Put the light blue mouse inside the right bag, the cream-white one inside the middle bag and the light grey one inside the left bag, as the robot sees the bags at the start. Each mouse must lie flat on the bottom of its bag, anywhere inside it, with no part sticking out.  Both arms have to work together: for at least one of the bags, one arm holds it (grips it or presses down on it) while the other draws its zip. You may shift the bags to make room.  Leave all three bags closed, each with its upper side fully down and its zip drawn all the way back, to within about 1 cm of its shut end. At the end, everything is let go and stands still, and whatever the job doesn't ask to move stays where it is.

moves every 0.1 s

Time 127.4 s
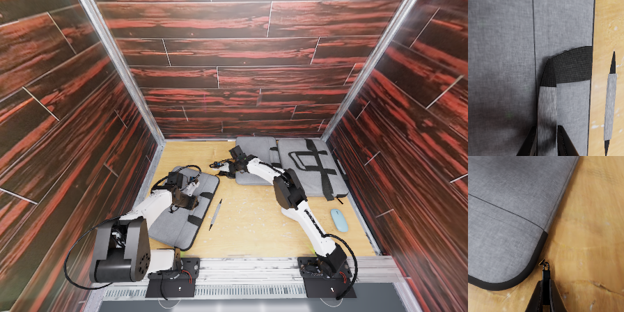C551 R480696374428569506492483598009 L454689325530593522592478466018

R526498498491507497491 L498506495498501502490
R526498496492507497491 L499506494497501502490
R525498495492507497491 L499506494497501502490
R522499492493508498492 L499506494497501502490
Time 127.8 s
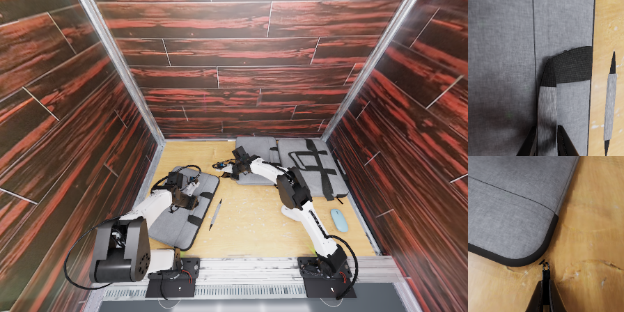C551 R486696370431572503495491599009 L454689325530593522592478466018

R520499491494508498492 L499506494497501502490
R517499491495509497492 L499506494497501502490
R515499492495509497492 L498506494497501502490
R513499492495510497492 L498506494497501502490
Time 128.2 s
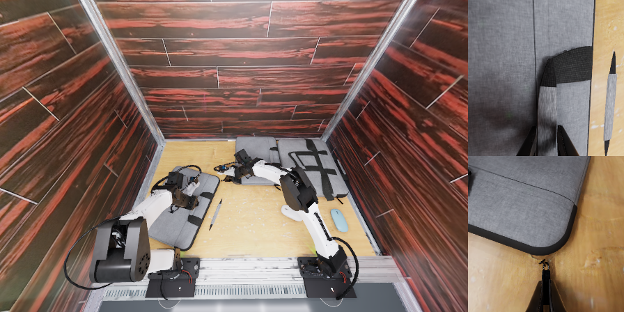C551 R489696364432574502497495600008 L454689325530593522592478466018

R512499492495511496492 L498506494497501502490
R510499492496512496492 L498506495498501502490
R509499492496512496492 L497506495498501502490
R506499492496514497492 L497506495497501502490
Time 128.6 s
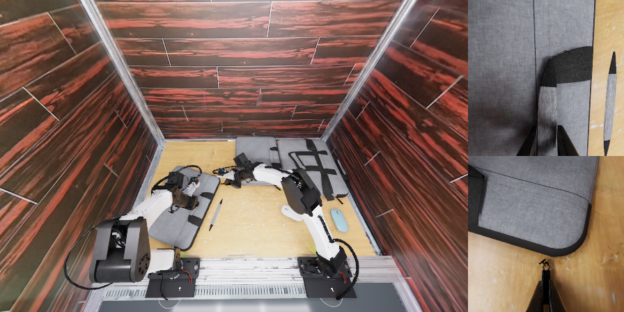C551 R489696358434575504503497600008 L454689325530593522591478465018

R503499492496514497492 L497507494497500502490
R499499489496516498492 L497507494497500502490
R497499487496517499492 L497507495497500503490
R495499483497517500492 L497507494497500502490
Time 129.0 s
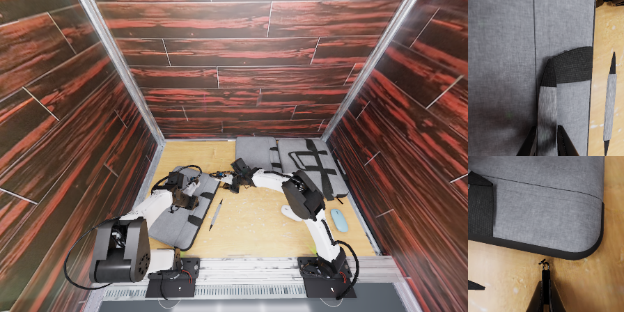C551 R487696352436576510514498599008 L454689325530593522591478465018

R493499481497517501492 L497507494497500502490
R494498480498516502492 L500502498497499502490
R495497480498514503492 L504497501497498502490
R499496483498510506492 L509493506497495502490
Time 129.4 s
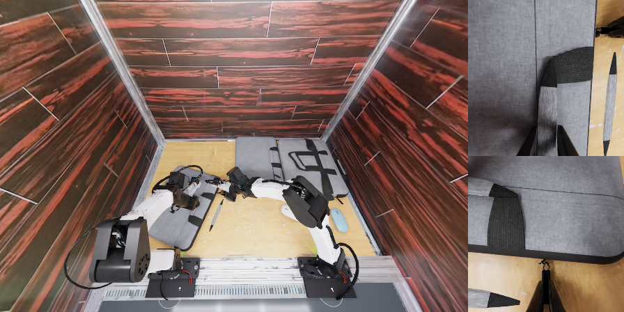C551 R485696342437576517524499597008 L455689325529593521591479465018

R500496486499506508492 L512490511498493502490
R501496489500502511492 L514490514499491501490
R500496490501498513492 L514492517500489500490
R500495489502494515492 L515493520501487500490
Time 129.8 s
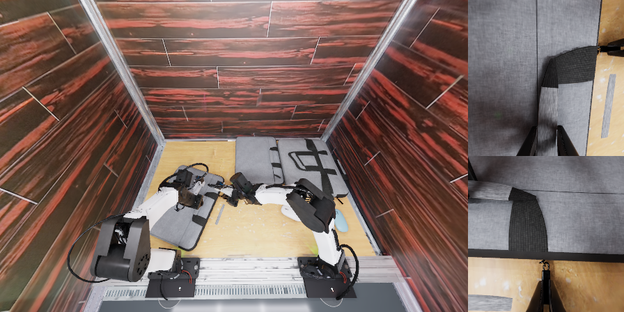C551 R487696338434572520528499596008 L460688325527595518593480468018

R501495489501492515492 L517493523501485499490
R505495489501489513492 L519493527503484499490
R508496489500488511492 L520492530504483498490
R510496487500486509492 L521492532505483498490
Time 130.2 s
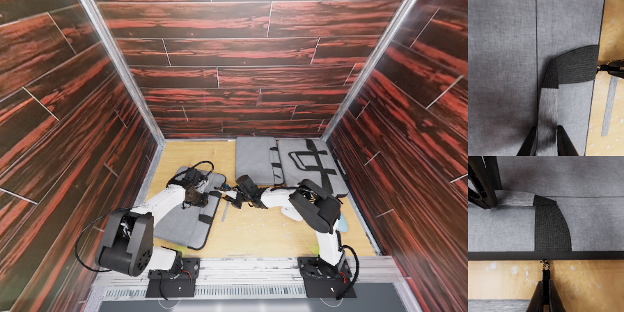C551 R491695336427566518523499597008 L467688327524596516595480476018

R512496485499484507492 L522491535506482498490
R514497483499483506492 L523491537507482498490
R516497481499483505492 L522490539508482499490
R516497478498483504492 L521490540509482499490
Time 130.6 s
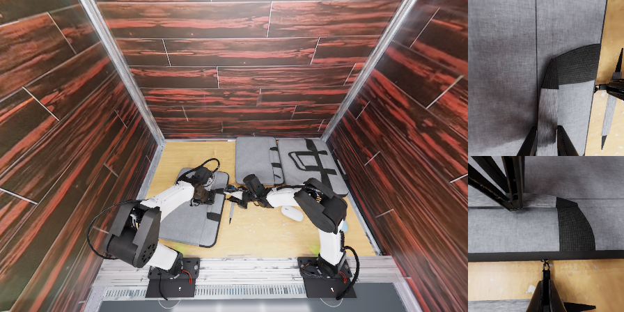C551 R496695334425565513516499599008 L474689329523596516597480484018

R517497476498483503492 L520490540509482499490
R516498473498483502492 L517490541510482499490
R517498471497484500492 L515490541510483499490
R516498468497486496492 L511490539510484500490
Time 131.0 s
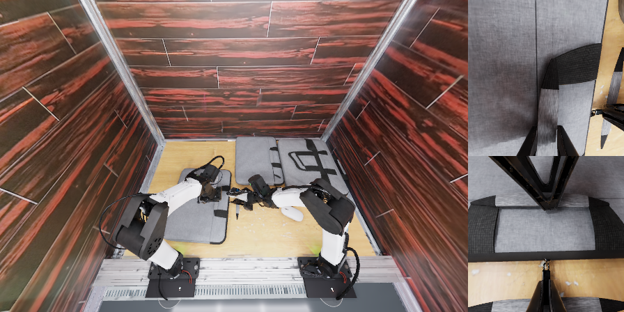C551 R502695331424565507507498600008 L481689333521596517598480493018

R516499466497488493492 L509490538510485500490
R513498463497490492492 L505490536510487500490
R511500461497493490492 L502491534511488501490
R508502461496497491492 L497495530510490501490
